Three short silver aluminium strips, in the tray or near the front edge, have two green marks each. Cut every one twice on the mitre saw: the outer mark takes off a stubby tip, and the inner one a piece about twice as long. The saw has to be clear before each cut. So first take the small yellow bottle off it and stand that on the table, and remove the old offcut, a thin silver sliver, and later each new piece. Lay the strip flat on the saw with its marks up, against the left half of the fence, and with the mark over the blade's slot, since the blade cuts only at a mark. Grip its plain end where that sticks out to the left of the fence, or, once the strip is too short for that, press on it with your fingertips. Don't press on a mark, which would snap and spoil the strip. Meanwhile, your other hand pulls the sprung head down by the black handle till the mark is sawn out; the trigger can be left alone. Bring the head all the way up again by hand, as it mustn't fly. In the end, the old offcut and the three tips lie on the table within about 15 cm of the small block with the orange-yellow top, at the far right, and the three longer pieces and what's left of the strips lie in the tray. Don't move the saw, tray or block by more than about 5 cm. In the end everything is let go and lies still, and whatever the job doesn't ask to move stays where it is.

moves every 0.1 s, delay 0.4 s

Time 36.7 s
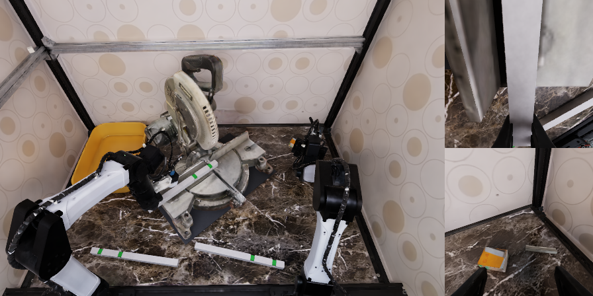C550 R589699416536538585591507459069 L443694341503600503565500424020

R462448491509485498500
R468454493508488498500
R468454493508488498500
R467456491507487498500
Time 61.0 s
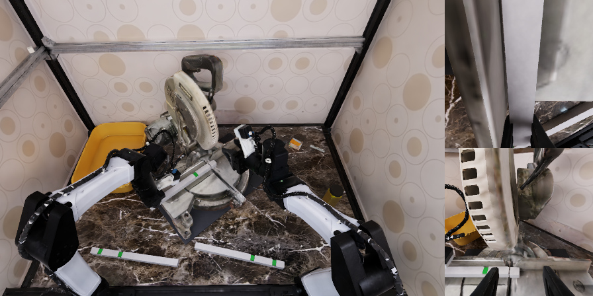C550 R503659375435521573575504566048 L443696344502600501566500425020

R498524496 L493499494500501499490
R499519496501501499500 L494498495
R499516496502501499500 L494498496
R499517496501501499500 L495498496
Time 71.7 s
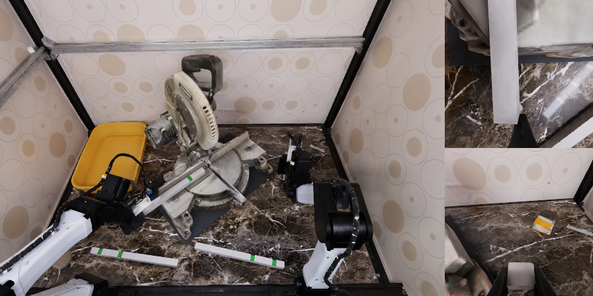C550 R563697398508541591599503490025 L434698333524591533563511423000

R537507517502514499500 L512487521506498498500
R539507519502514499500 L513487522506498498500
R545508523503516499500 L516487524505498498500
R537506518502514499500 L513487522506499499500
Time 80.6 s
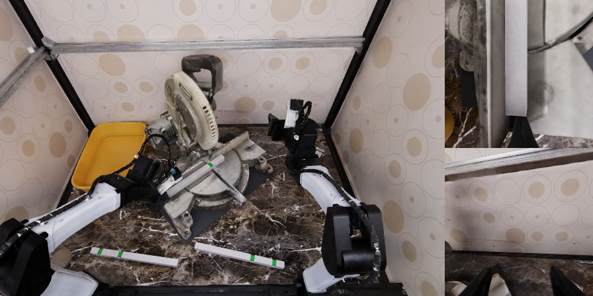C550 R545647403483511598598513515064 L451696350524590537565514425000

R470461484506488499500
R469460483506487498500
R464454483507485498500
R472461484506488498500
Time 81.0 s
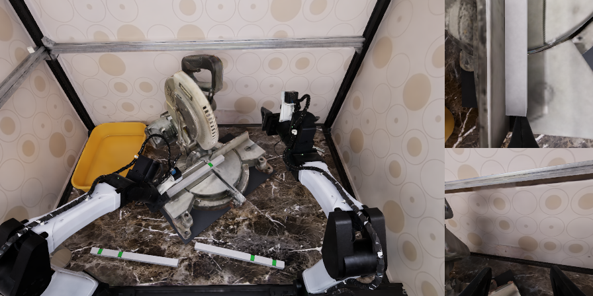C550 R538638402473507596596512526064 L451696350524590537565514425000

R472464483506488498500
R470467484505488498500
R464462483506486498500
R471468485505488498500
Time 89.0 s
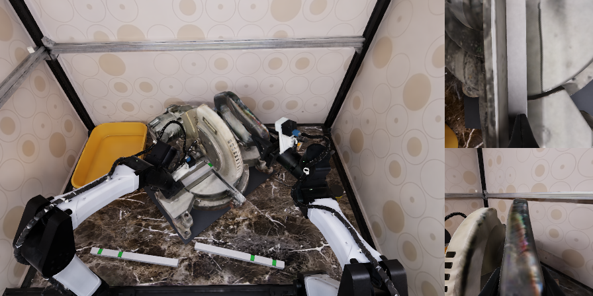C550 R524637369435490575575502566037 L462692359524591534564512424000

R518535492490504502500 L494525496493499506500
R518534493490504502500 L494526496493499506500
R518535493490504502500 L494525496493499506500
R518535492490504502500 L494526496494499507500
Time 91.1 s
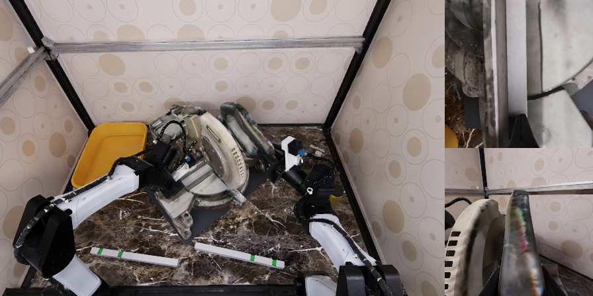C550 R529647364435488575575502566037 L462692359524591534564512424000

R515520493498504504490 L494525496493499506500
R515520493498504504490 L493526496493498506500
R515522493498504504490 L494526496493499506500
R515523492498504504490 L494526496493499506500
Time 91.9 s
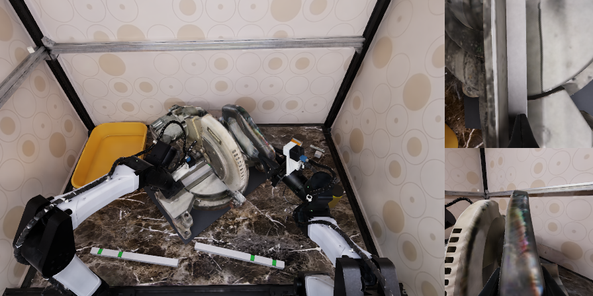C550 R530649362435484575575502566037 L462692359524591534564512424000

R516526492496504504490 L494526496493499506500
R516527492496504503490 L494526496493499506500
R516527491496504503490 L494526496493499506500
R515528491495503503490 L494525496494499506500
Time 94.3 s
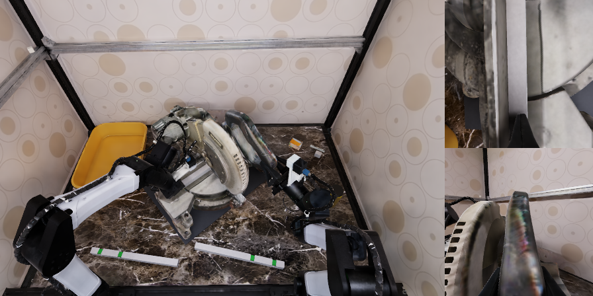C550 R532655360437474573575502566037 L462692359524591534564512424000

R512521493493503502490 L493526496493498507500
R512521493493503502490 L493526496493498507500
R511515495492503501504 L493526496493498507500
R510509497492503500500 L493526496493498507500
R508504499491503499500 L492526496493498507500
R508500501491503498500 L493526496493498507500
R505487506490503496500 L493526496493498507500
R502475510488504494500 L493526496493498507500
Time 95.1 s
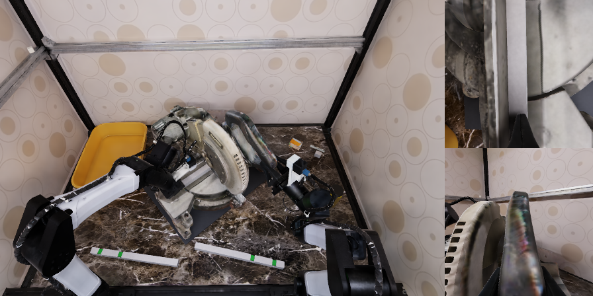C550 R532655360437475573575502566037 L462692359524591534564512424000

R498463517491504495500 L492526496493498507500
R495457521494504497500 L493525496493498507500
R492452525498505499500 L493526496493498507500
R490449528500505500500 L493526496493498507500
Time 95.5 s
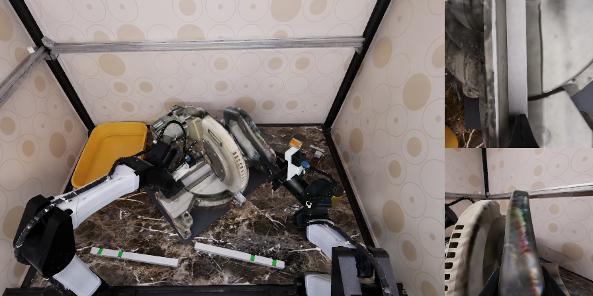C550 R530650362435482574575502566037 L462692359524591534564512424000

R487447531502505500500 L493525496493498507500
R486447533503505500500 L493526496493498507500
R486449534504505500500 L493526496493498507500
R486450535504505501500 L493526496493498507500
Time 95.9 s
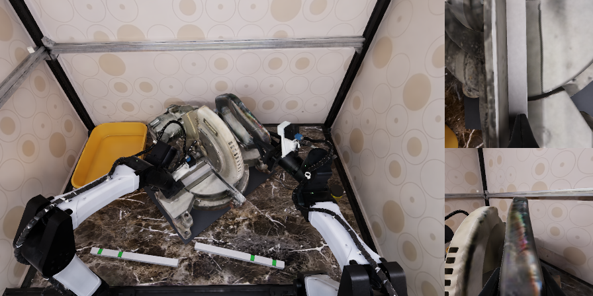C550 R524636370434490575575504566037 L462692359524591534564512424000

R485451536504505501500 L493526496493498507500
R485451537504505501500 L493526496493498507500
R486453537505505501500 L493525496493498507500
R487454536505506501500 L493526496493498507500
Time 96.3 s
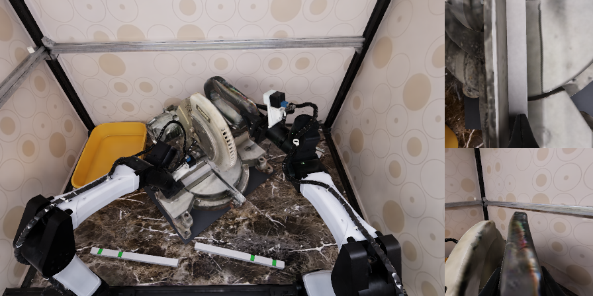C550 R514620382434490575575504566037 L462692359524591534564512424000

R493453530507506502500 L493526496493498507500
R498451524509506503500 L493526496493498507500
R504448514511506503500 L493526496493498507500
R509443508513506504500 L493525496493498507500
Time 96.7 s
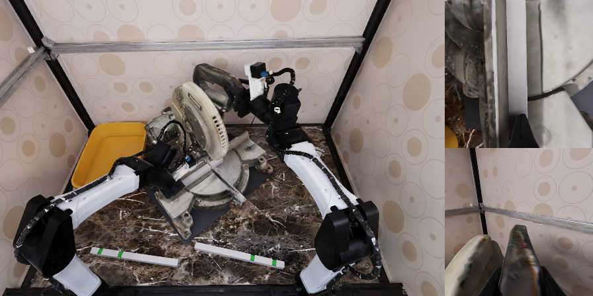C550 R503610396434491575575504567037 L462692359524591534564512424000

R508457504511505503500 L493526496493498507500
R507467501510504502500 L492526496493498507500
R507475499508503502500 L493526496493498507500
R507478498508503502500 L493526496493498507500
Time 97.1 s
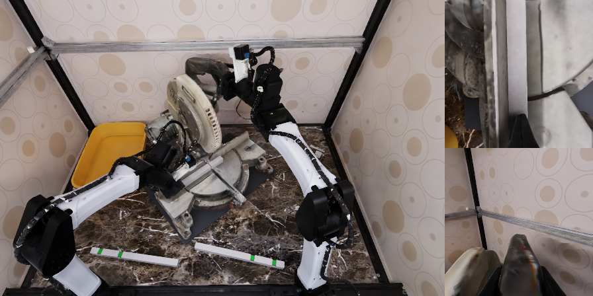C550 R494605407434491575575504566037 L462692359524591534564512424000

R504483499506503501500 L493526496493498507500
R503486499505502500500 L493526496493498507500
R502489500504502500500 L493526496493498507500
R502492499504501500500 L493526496493498507500
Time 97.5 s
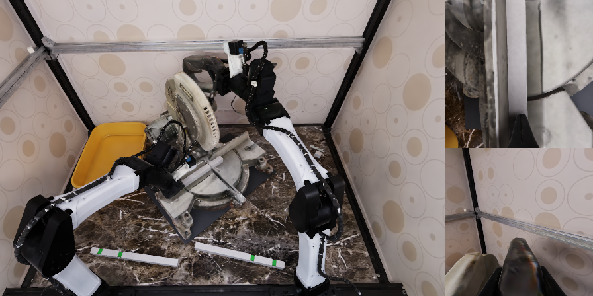C550 R491604411434491575575504566037 L462692359524591534564512424000

R501495498503501499500 L493525496493498507500
R500497499 L493526496493498507500
R498499500502501499500 L493526496493498507500
R497501501501500499500 L493526496493498507500
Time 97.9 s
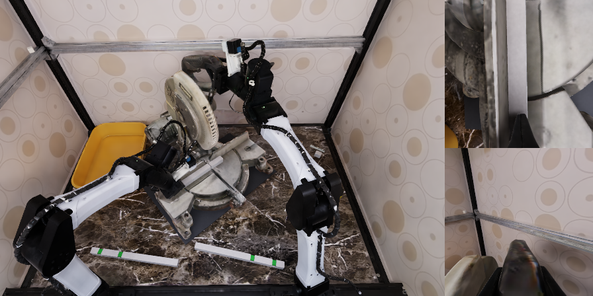C550 R490604412435490575575505566037 L462692359524591534564512424000

R498501502 L493526496493498507500
R500501503 L493526496493498507500
R500501502 L493526496493498507500
R500501502 L493526496493498507500
R499501502 L493526496493498507500
R499501502 L493526496493498507500
R500501502 L493526496493498507500
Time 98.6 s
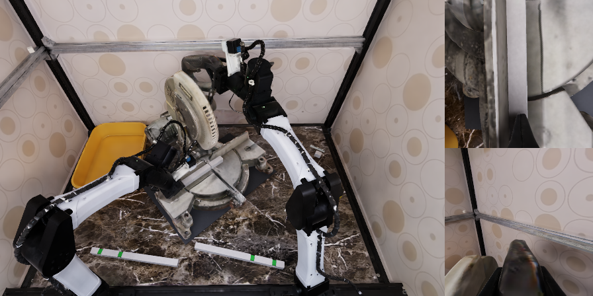C550 R490604412435490575575505566037 L462692359524591534564512424000

R500501502 L493526496493498507500
R500500502 L493526496493498507500
R500501502 L493526496493498507500
R499501502 L493526496493498507500
R500500502 L493526496493498507500
R500500502 L493526496493498507500
R500500502 L493526496493498507500
R499500502502501499521 L493526496493498507500
R499500502502501499521 L493526496493498507500
R500502501500500500514 L493526496493498507500
R499504500 L493526496493499507500
R499504499497499501500 L492526496493498507500
R499504499497499501500 L493526496493498507500
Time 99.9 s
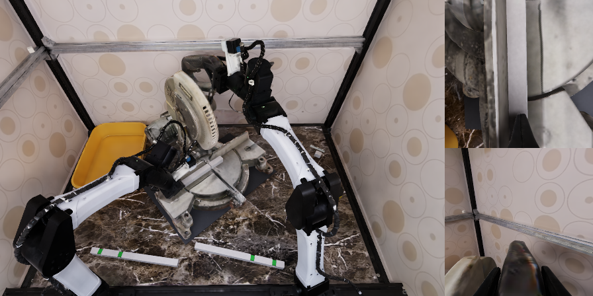C550 R490604413435488575576502565050 L462692359524591534564512424000

R509507488497499500500 L493526496493498507500
R518511477497499500500 L492526496493498507500
R526512465 L493526496493498507500
R523492467 L493526495493499507500
R524482465506499504500 L493525496493499507500
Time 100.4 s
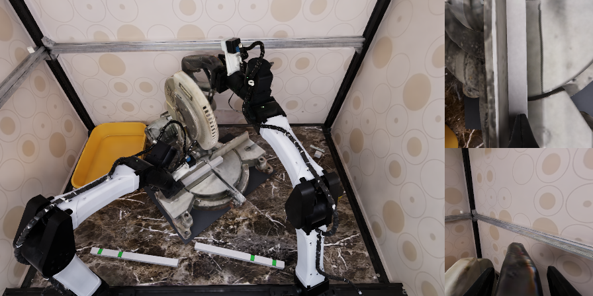C550 R490604413436488575576500565057 L462692359524591534564512424000

R523487464507499504500 L493526496493498507500
R525507462504498503500 L493526496493498507500
R523517467502498501500 L493526496493498507500
R520520471502498501500 L493526496493498507500
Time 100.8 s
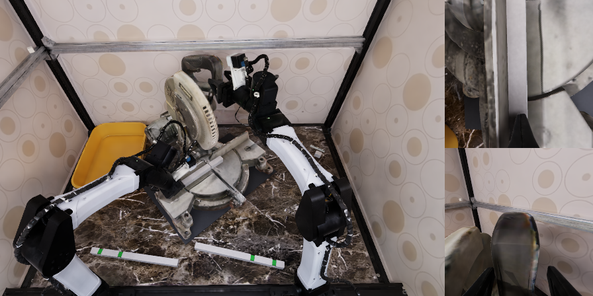C550 R495613408436495577577503564057 L462692359524591534564512424000

R516522473501498500500 L493526496493499507500
R511526477500498499500 L493526496493498507500
R508528481499498498500 L493526496493498507500
R506530484499498497500 L493526496493498507500
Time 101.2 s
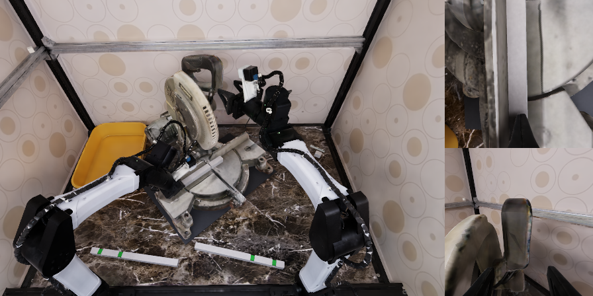C550 R502619399436494577577503564057 L462692359524591534564512424000

R505518487500498497500 L493526496493498507500
R505519487500499496500 L494518497495499506500
R505520487500499496500 L496511498496499505500
R506532485498499495500 L497504500497499504500
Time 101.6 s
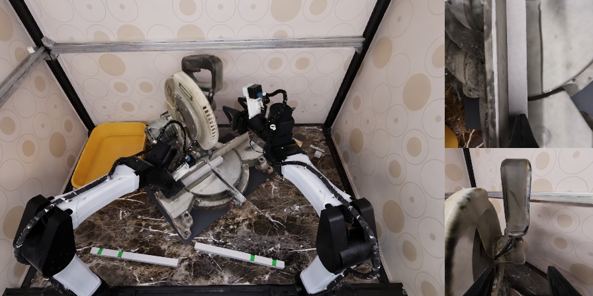C550 R505631395436499577577505564057 L462692359524591534564512424000

R505523488499499496500 L497504500497499504500
R506523489499499496494 L498496501499499503500
R505523489500499496494 L500488503501499501500
R506534488498499495488 L502481505503499500500
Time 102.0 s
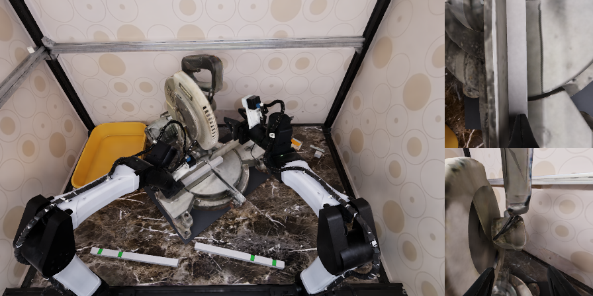C550 R506641393436505576577505564057 L462692359524591534564512424000

R505526489498498496488 L503481506503499499500
R505526490499498496488 L494478498503499499500
R504530491498498496488 L485475489
R504542490496499495488 L477471482
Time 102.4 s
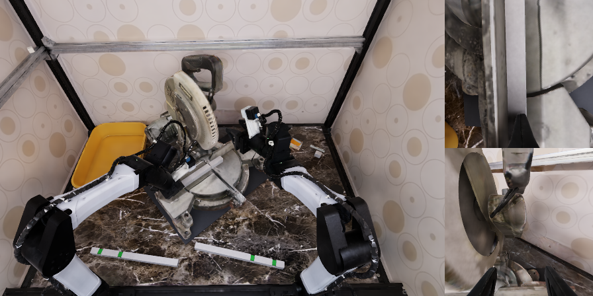C550 R507652391436511576577504564050 L461692358523591533564511424000

R503534492496498496488 L480481484
R503537493496499495488 L474494480495500502500
R504538493496499495488 L470504476491500503500
R504544492495499495489 L466506472488500503500
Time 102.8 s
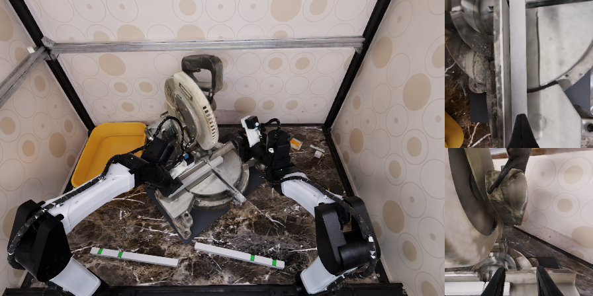C550 R509661389437516576577503564031 L460685357525590536564512424000

R504538493495499496491 L474503476491501502500
R504532494496499496493 L479501478492502501540
R504525494498499497495 L482503480492502501540
R504523494499499497500 L482504481491502501529
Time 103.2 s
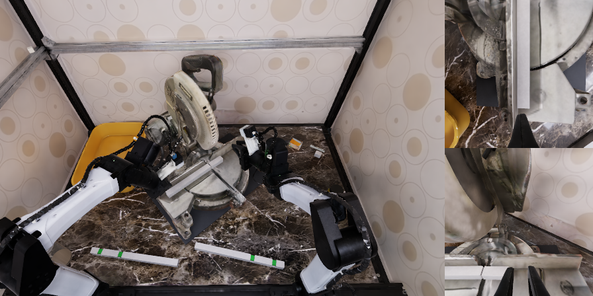C550 R509672387437523574577503564013 L452681352524590535566511425000

R504524494498499497500 L484504483492502501505
R504521494498500497500 L488503484493502501500
R504517495 L490503486494502501500
R504516494498500498500 L491502488495501501500
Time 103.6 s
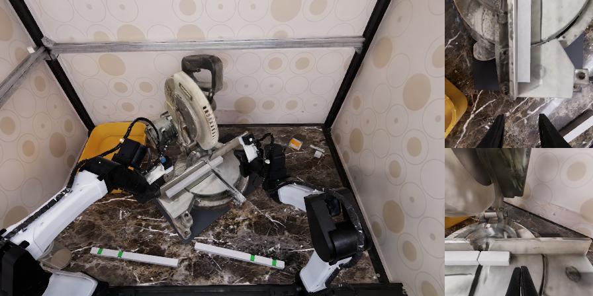C550 R509681386438528573577503564000 L445680347524593529566507425041

R504516495 L491503489495501500500
R504517495498500498500 L491503489495501500500
R504517494498500498500 L492502489495501500500
R504515494498500498500 L494502491496501500500
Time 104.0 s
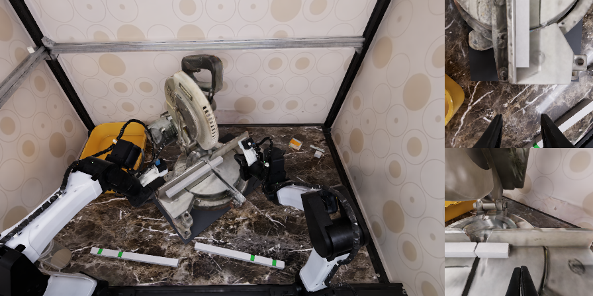C550 R510685386438530572577503564000 L441680344524594525565504424044

R504511495 L497502493497501500500
R503508496 L498502494497501500500
R503507496 L499502495
R503508496 L499502496
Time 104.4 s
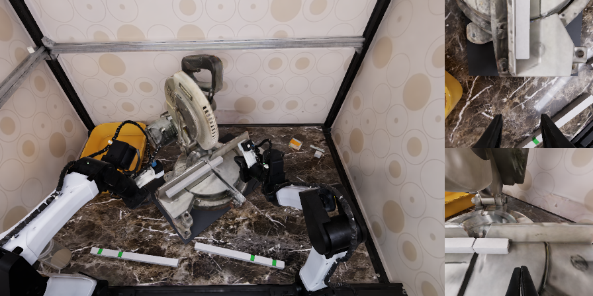C550 R510688385438532572577502564000 L439680342524595523566502425044

R503508496 L499502496
R503507496 L499502497
R502505497 L499501498
R501502498
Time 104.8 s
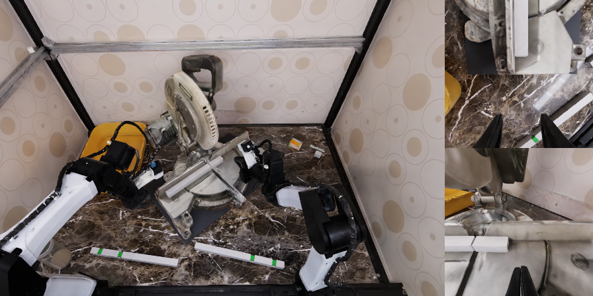C550 R510689385439532572577502564000 L439680341524595522565501424044

hold
hold
hold
hold
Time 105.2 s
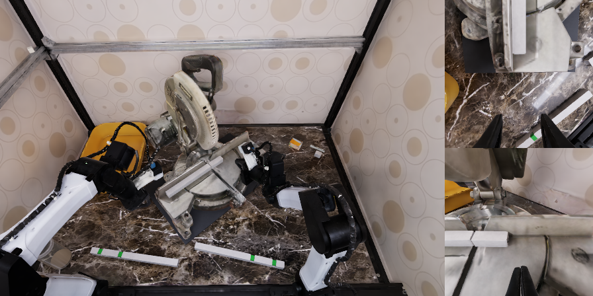C550 R511691384439534572577502564000 L438680340524595520565500424044

R490504511
R481509521
R482507521
R477502526
R473497529503500502500
R477494526503500502500
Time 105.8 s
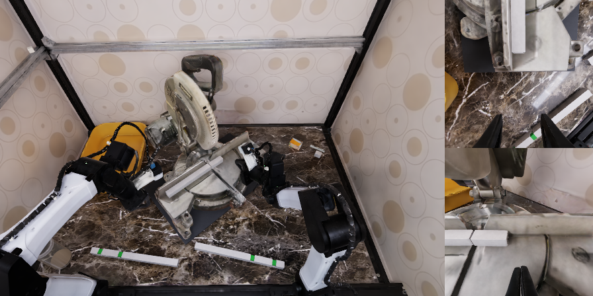C550 R511693385439534572577502564000 L438680340524595520565499424044

R478496515
R479497503
R476497498
R475498494
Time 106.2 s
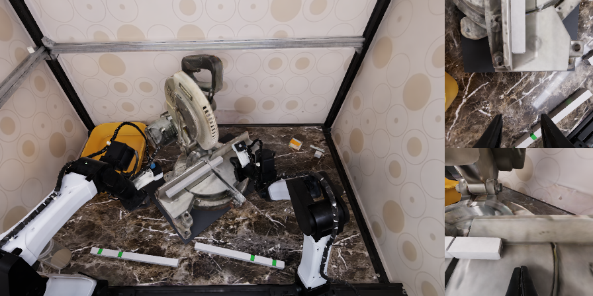C550 R505697393439536571576502565000 L438681340524595520565499424044

R475498490
R475498486
R473499481
R472498479
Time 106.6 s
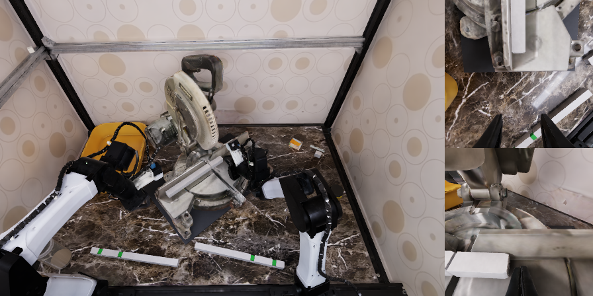C550 R499697393439535571576501565000 L438681340524595519565499424044

R479499482
R483500483497502501500
R486500484497502501500
R484500482497501501500
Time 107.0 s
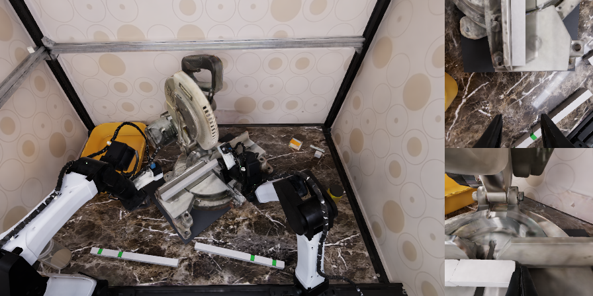C550 R492697390439533572576500565000 L438681340524595519565499424044

R481500480496498502500
R477501478495496502500
R474501476495494503500
R471501474495493503500
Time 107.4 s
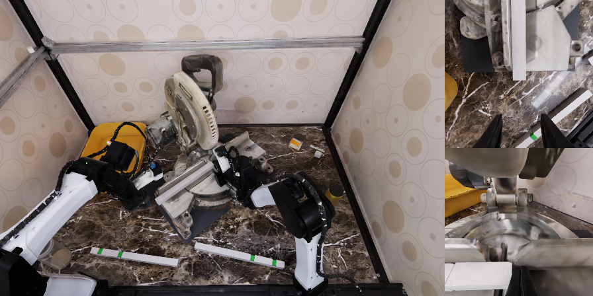C550 R489697388442532575579498562000 L438681340524595519565499424044

R468501472494492503500
R466501470494491503500
R465501470494489504500
R465501470493488504500
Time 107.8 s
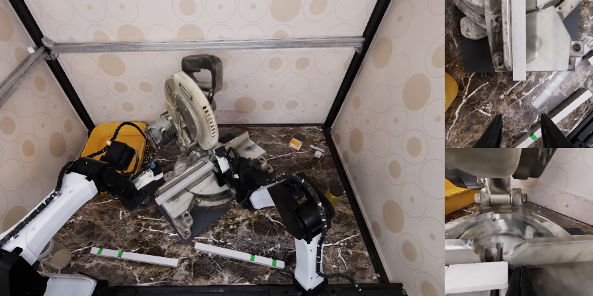C550 R490697388446532578582496557000 L438681340524595520565499424044

R464501469493487505500
R464501469493487505500
R464502469493487505500
R463501469493487505500
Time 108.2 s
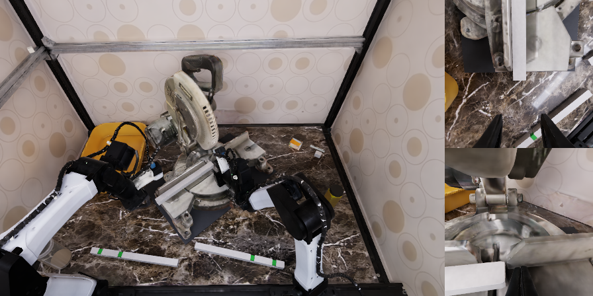C550 R491697388450532581584495554000 L438681340524595520565499424044

R464501469493486505500
R463501469493486505500
R463501469493486505500
R472501476493486505500
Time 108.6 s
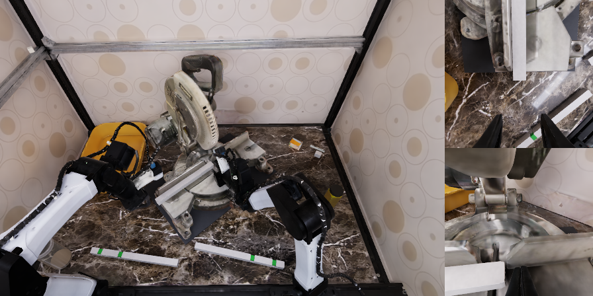C550 R491697388450532581584495554000 L438681340524595520565499424044

R478501481493486505500
R482501484493486505500
R486501488493487504500
R490500491494489504500
R493500494495491503500
R496500497495493502500
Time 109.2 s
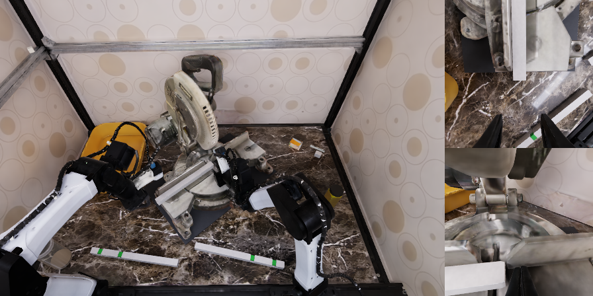C550 R491697388449532580583495555000 L438681340524595520565499424044

R498500499496495501500
R499500501496496501500
R501499503497498500500
R502498504496499500500
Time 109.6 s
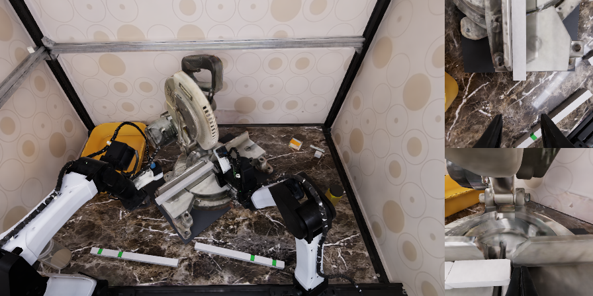C550 R490697387442532575579499561000 L438681340524595520565499424044

R502497504496499499500
R501497503497499499500
R500496502
R499496502
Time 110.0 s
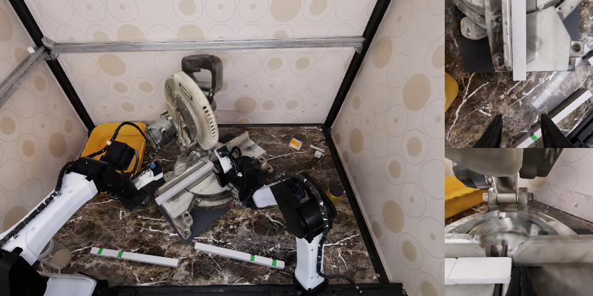C550 R490697387439532573577501564000 L438681340524595520565499424044

R499496502
R499496502
R499496502
R500496501
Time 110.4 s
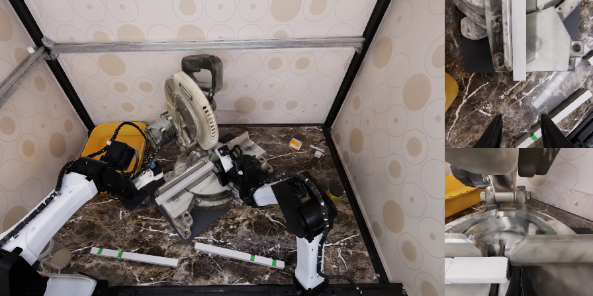C550 R491697387439533572577502564000 L438681340524595520565499424044

R500495500
R500495500
R499494500
R499494501
R499494501
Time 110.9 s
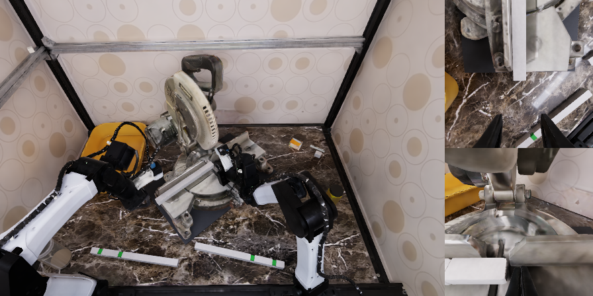C550 R491698388439535571576502564000 L438681340524595520565499424044

R499494501
R499494501
R499494501
R499495501
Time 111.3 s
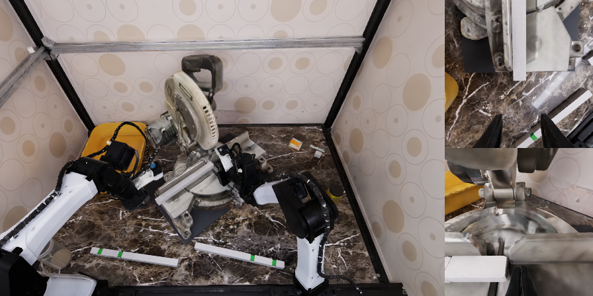C550 R491698387439536571576502564000 L438681340524595520565499424044

R499496501
R499497501
R499497501
R499497501
R499497501
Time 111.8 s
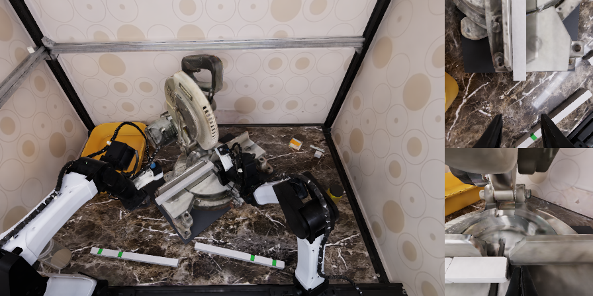C550 R491697388439536571576502565000 L438681340524595520565499424044

R499498501
hold
hold
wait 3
R496501496
